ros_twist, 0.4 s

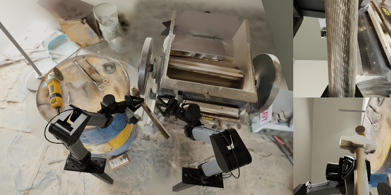R 307 -45 214, 42 91 4, 7 1 -100, 92. L 322 42 174, 41 -91 -4, -7 1 -100, 27. Camera -148 -12 988, 52 3 -85, 10 -99 2

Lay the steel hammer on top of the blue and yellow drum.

right_twist: {linear: {x: 0.003, y: -0.026, z: -0.001}, angular: {x: 0.01, y: 0.00, z: -0.09}}
right_gripper: {position: 0.092}
left_twist: {linear: {x: 0.000, y: -0.002, z: 0.000}, angular: {x: 0.00, y: 0.00, z: 0.00}}
left_gripper: {position: 0.000}
